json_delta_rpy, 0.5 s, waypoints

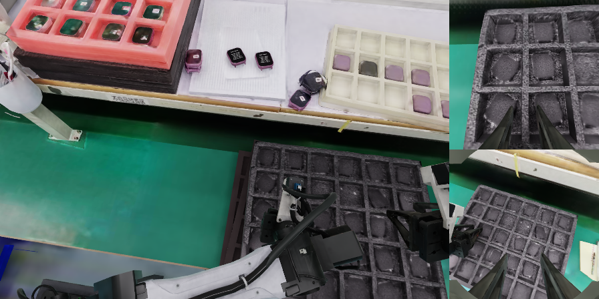R 291 -338 247, 54 20 -82, 34 -94 0, 49. L 284 -138 104, 58 2 -81, 0 -100 -2, 33. Camera 170 -23 699, 40 6 -92, 14 -99 0

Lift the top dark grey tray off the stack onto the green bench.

{"right": {"position": {"x": 0.0, "y": 0.2, "z": 0.1}}, "left": {"position": {"x": -1.7, "y": 0.1, "z": 2.0}, "rotation": {"roll": -0.3, "pitch": 0.5, "yaw": -0.2}, "grip": 0.35}}
